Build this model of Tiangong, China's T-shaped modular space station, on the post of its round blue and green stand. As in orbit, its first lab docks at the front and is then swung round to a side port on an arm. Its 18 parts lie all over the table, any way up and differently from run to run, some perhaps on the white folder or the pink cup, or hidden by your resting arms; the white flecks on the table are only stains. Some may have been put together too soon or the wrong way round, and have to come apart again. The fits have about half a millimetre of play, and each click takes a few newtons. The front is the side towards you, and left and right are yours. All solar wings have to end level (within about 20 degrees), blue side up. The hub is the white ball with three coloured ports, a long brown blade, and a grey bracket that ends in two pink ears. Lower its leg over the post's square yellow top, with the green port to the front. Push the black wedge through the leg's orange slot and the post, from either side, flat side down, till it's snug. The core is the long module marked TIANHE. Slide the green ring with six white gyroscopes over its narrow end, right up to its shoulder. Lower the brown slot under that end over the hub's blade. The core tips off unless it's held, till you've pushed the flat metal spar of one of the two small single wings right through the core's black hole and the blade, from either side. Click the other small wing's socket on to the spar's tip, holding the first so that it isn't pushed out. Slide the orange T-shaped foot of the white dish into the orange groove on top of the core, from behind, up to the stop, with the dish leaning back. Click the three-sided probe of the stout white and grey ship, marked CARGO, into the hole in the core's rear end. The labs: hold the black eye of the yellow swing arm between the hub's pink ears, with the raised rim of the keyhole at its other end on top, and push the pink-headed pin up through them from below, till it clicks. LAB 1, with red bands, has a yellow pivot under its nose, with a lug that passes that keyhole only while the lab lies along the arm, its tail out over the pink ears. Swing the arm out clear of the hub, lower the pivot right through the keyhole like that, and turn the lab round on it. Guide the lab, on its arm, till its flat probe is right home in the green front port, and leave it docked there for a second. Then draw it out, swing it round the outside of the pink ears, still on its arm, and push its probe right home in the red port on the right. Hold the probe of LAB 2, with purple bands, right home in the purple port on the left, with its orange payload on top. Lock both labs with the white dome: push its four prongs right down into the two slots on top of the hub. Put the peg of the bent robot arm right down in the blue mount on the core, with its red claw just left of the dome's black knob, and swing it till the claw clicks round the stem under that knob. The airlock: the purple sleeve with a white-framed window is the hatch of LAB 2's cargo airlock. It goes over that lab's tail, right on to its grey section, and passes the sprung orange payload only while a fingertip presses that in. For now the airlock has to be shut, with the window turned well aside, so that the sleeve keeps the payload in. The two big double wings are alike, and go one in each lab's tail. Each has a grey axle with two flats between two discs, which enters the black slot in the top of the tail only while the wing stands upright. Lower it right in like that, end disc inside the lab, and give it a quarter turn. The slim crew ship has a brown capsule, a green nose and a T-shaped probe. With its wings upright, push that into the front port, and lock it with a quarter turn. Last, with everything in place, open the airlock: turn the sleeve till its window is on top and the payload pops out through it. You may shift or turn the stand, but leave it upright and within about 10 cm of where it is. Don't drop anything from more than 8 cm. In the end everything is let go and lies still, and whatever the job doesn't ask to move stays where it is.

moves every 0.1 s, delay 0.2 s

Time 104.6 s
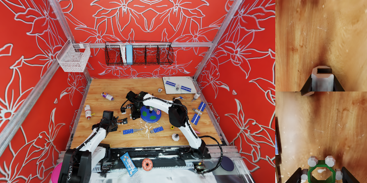C550 R495707358473596493484502599066 L461711345514584553520550416031

R497508501
R497506502
R498504503
R497501504
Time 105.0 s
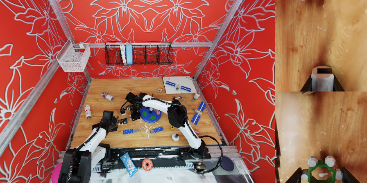C550 R494710357474596493483503599066 L461711345514584553520550416031

R498501504
R498501504
R498501504
R498501503
R498499503
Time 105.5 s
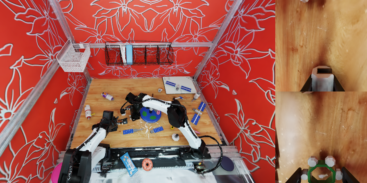C550 R494710357474596493483502599066 L461711345514584553520550416031

R498497503
R498497502
R498497502
R498497502
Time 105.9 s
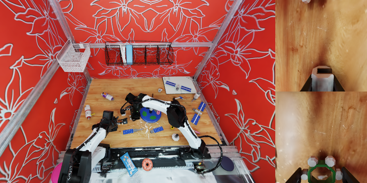C550 R494711357475597494483502599066 L461711345514584553520550416031

R498497501
R499498501
hold
hold
hold
